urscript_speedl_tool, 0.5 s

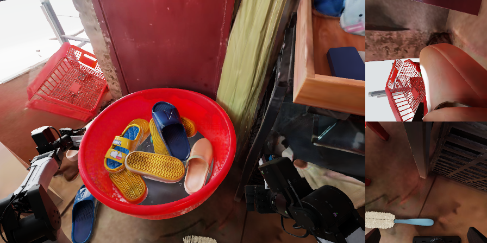R 226 566 228, 1 88 48, 100 -1 0, 95. L -487 638 572, 24 32 92, 4 94 -34, 12. Camera 874, -3 72 69, 100 3 0

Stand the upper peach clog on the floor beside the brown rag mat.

speedl(in_tool([0.000, 0.000, 0.000, 0.00, 0.00, 0.00]), a=5) # right
rq_move(0) # right
speedl(in_tool([0.030, 0.227, 0.104, -0.07, -0.21, 0.19]), a=5) # left
rq_move(255) # left
